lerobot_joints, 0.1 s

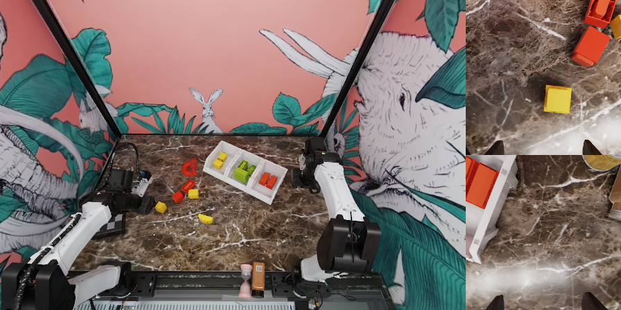R joints -5 86 75 -63 1 0, 319 -333 172, 27 -3 -96, -10 -100 1, 55. L joints -3 66 43 -41 6 13, 268 271 115, 43 -13 -89, -29 -96 0, 55. Camera -118 -61 887, 63 -1 -77, 0 -100 1
{"right_j1.pos": -5.1, "right_j2.pos": 85.9, "right_j3.pos": 75.2, "right_j4.pos": -63.2, "right_j5.pos": 0.6, "right_j6.pos": 0.3, "right_grip.pos": 60, "left_j1.pos": -3.0, "left_j2.pos": 65.6, "left_j3.pos": 43.3, "left_j4.pos": -41.0, "left_j5.pos": 6.1, "left_j6.pos": 12.6, "left_grip.pos": 61}

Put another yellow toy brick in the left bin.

{"right_j1.pos": -7.2, "right_j2.pos": 84.5, "right_j3.pos": 73.7, "right_j4.pos": -64.8, "right_j5.pos": 0.6, "right_j6.pos": 0.6, "right_grip.pos": 60, "left_j1.pos": -4.1, "left_j2.pos": 64.8, "left_j3.pos": 39.6, "left_j4.pos": -35.8, "left_j5.pos": 7.1, "left_j6.pos": 14.3, "left_grip.pos": 61}
